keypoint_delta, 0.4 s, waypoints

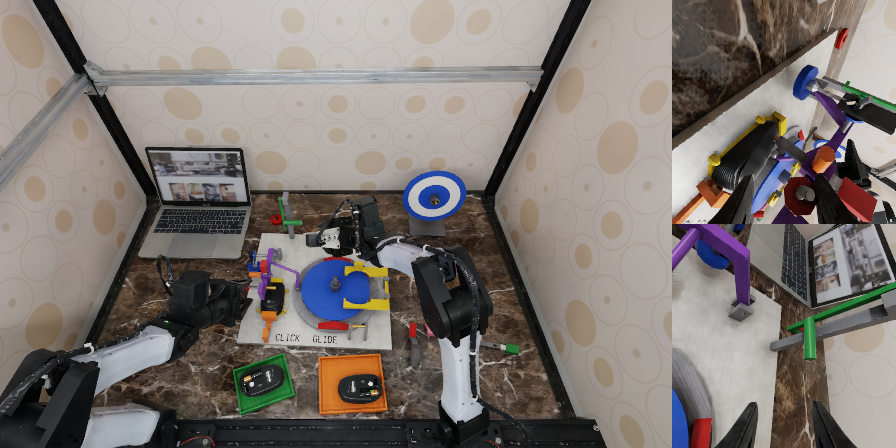R -41 763 609, -72 50 48, -2 -71 70, 41. L -223 794 450, 47 55 69, 4 -79 61, 47. Camera 879, 0 76 65, 100 0 0

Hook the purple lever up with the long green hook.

R451521540488481516494463509 L501496505497495501499491511
